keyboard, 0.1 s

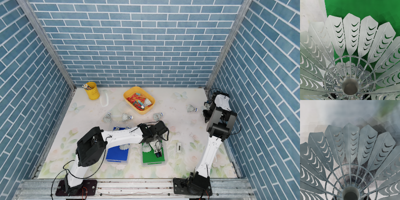R 422 859 524, 0 100 -8, 100 0 0, 26. L 49 827 395, 24 87 44, -94 32 -14, 27. Camera 881, 1 77 64, 100 -1 0

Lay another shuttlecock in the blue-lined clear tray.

R> x6 L> r6 z11
